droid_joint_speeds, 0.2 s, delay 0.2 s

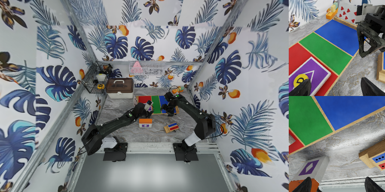R joints 25 93 79 -71 -13 53, 264 -138 158, -2 24 -97, -46 -86 -21, 77. L joints -47 74 48 -3 1 0, 278 5 216, 58 -65 -48, -74 -67 2, 74. Camera -122 62 899, 63 0 -78, 0 -100 1

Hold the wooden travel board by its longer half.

[-0.23, -0.54, -0.86, 0.09, -0.03, 0.65, 0.11, -0.64, 0.18, -0.15, 0.57, 0.08, -0.03, 0.13]
